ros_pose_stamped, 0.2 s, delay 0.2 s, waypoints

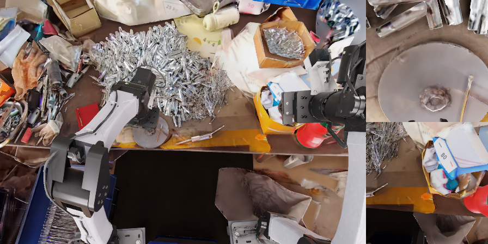R 278 -285 316, 47 -2 -88, -2 -100 2, 92. L 363 114 58, 8 -3 -100, -25 -97 1, 21. Camera 34 10 841, 39 -2 -92, -7 -100 0
right_pose: {position: {x: 0.2779, y: -0.2853, z: 0.3156}, orientation: {x: 0.969, y: -0.007, z: 0.245, w: 0.010}}
right_gripper: {position: 0.0920}
left_pose: {position: {x: 0.3630, y: 0.1140, z: 0.0580}, orientation: {x: 0.991, y: -0.123, z: 0.043, w: 0.008}}
left_gripper: {position: 0.0210}

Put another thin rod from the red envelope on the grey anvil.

right_pose: {position: {x: 0.2779, y: -0.2853, z: 0.3157}, orientation: {x: 0.969, y: -0.007, z: 0.245, w: 0.010}}
left_pose: {position: {x: 0.4072, y: 0.2608, z: 0.0775}, orientation: {x: 0.997, y: 0.068, z: 0.048, w: 0.000}}
left_gripper: {position: 0.0222}
